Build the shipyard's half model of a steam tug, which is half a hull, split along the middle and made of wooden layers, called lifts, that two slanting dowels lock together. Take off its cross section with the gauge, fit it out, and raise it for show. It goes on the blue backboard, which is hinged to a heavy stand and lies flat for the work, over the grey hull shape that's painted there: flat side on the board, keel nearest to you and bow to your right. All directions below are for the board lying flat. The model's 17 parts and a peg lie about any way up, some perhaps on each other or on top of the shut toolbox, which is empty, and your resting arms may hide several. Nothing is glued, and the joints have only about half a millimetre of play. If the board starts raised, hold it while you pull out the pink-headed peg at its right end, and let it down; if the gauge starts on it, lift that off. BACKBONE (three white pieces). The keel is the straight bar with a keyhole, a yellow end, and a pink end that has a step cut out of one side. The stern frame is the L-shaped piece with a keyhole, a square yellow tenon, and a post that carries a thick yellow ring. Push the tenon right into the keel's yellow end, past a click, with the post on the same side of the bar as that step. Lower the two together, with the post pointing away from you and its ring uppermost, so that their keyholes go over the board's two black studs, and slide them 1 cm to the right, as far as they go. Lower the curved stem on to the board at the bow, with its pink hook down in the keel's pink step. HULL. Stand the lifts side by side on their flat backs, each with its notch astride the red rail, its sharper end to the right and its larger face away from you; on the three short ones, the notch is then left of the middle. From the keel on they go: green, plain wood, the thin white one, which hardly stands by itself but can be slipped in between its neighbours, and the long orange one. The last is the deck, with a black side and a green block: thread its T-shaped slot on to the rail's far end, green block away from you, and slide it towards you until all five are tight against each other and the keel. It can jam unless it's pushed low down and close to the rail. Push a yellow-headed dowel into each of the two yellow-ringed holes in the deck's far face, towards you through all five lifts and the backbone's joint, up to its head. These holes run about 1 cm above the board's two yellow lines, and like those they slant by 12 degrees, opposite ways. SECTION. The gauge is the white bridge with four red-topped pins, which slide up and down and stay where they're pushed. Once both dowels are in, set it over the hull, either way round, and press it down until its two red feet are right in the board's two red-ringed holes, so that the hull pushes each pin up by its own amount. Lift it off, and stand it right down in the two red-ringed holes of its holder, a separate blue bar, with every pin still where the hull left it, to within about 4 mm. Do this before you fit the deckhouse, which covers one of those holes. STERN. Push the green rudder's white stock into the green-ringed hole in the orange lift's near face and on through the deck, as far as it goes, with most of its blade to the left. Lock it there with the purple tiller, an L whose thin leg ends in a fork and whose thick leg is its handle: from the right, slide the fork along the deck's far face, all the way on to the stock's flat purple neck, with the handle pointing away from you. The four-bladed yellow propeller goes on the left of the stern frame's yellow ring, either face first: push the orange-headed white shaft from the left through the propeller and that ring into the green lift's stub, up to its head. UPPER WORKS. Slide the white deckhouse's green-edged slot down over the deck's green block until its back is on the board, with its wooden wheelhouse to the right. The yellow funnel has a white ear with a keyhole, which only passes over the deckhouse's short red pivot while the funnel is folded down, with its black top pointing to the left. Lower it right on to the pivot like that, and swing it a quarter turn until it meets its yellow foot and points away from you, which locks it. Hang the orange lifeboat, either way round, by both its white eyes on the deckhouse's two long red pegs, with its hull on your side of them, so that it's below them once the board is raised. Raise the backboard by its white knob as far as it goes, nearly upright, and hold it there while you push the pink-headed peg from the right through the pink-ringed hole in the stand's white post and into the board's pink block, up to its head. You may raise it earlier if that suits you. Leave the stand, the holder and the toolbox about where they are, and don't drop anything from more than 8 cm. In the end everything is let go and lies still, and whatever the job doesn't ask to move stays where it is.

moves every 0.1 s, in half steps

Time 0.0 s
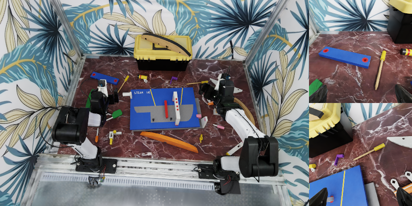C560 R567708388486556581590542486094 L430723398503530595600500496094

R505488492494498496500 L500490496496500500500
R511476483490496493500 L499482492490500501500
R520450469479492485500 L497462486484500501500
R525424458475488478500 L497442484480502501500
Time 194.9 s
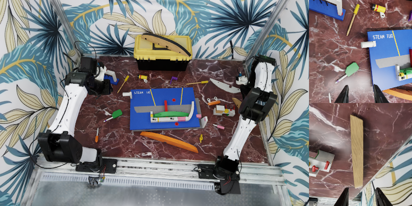C560 R625724379511597476594498533036 L440693375524587543597477493034

R492502497
R492500495
R493500490
R493500490
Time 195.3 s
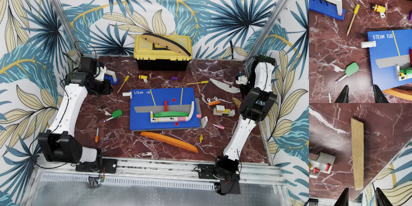C560 R625725379509597477594499533036 L440693375524587543597477493034

R495500490
R495500490
R495498490
R495498488
R495498488
R495498488
R495498488
R495498488
R495498488
R495498488
R495498488
R495498488
R495498488
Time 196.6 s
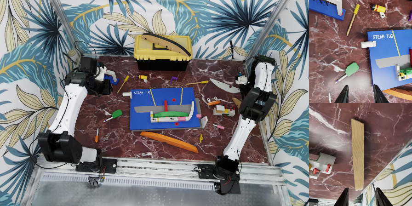C560 R625725379509597477594499533036 L440693375524587543597477493034

R495496490
R495496490
R497496490
R497502488
R497508486
R499514486
R504510494
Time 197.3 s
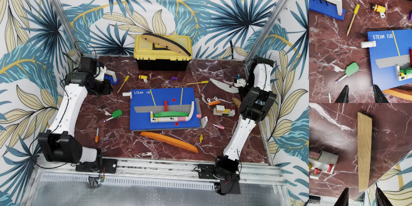C560 R623728376507596471594503533036 L440693375524587543597477493034

R508500503506500496500
R511500511510500495500
R513500515514500493500
R515498517516500493500
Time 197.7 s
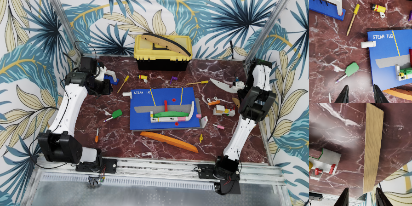C560 R622731373505594466594507533036 L440693375524587543597477493034

R518492525517500491500
R522484535523500488500
R524482537523500488500
R524482537523500488500
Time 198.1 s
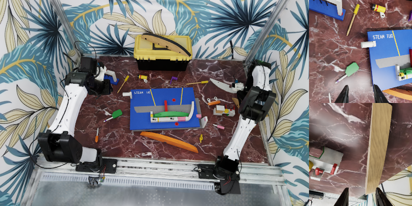C560 R622731372504594465594508533036 L440693375524587543597477493034

R522484537523500488500
R523486539523500490500
R520492537521500491500
R518502537520500493500
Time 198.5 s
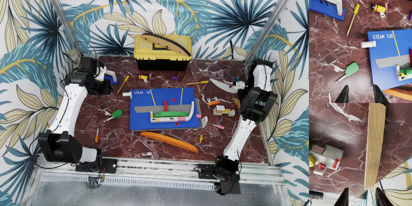C560 R622728373505595468594506533036 L440693375524587543597477493034

R516508537518500493500
R516510533514500493500
R514508525512500495500
R509506517508500495500
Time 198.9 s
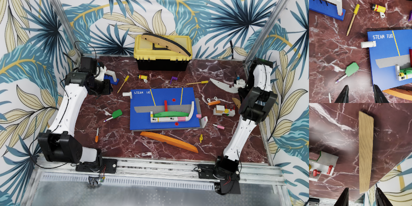C560 R623729376508596474594501533036 L440693375524587543597477493034

R505506510
R502504502
hold
R498502496
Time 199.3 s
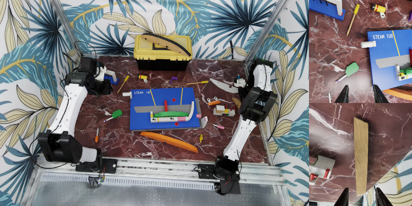C560 R624729378509597476594499533036 L440693375524587543597477493034

R498502494
R498502494
R498502494
R498502494
R498502496
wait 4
R500506496
R502512494
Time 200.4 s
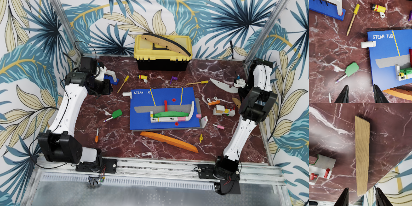C560 R624730377508596475594500533036 L440693375524587543597477493034

R502518494
R504518500
R508514505
R510512507508500497500
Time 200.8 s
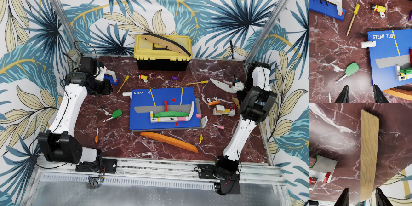C560 R623733375507596472594503533036 L440693375524587543597477493034

R510512507508500497500
R510510507508500497500
R509508509508498497500
R509508509508498497500
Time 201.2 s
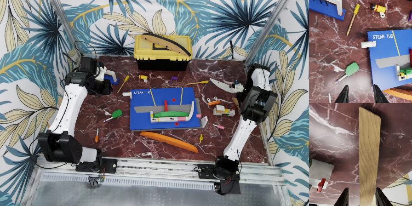C560 R624737374507596472594503533036 L440693375524587543597477493034

R509504509508498497500
R509504509508498497500
R509504509508498497500
R507502508508498497500
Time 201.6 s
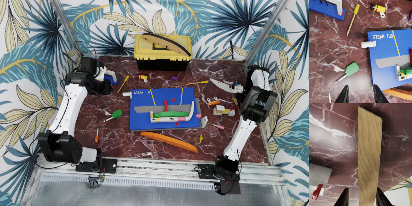C560 R624739374507596472595503532036 L440693375524587543597477493034

R507498510508498497500
R507492512508498497500
R509490511508498497500
R507490510508498497500
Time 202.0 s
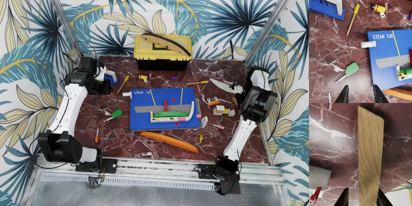C560 R624739374507596472595502532036 L440693375524587543597477493034

R507490510508498497500
R505490510506498498500
R502496506
hold
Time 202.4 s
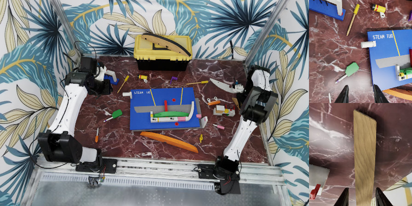C560 R625738375508596475594501533036 L440693375524587543597477493034

R502502502500500500464
R500500502500500500464
R500500500500500500482
R500500500500500500482
R500500500500500500482
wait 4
R500476498502502500490
R498452494504506498490
